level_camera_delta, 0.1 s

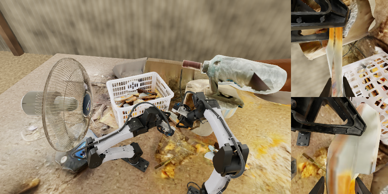R 200 705 547, -55 81 21, 43 7 90, 42. L 140 685 593, 73 30 62, -39 92 1, 14. Camera 951, 0 67 74, 100 0 0

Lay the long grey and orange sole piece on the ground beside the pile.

R504503502500502498458 L500497501501500499528
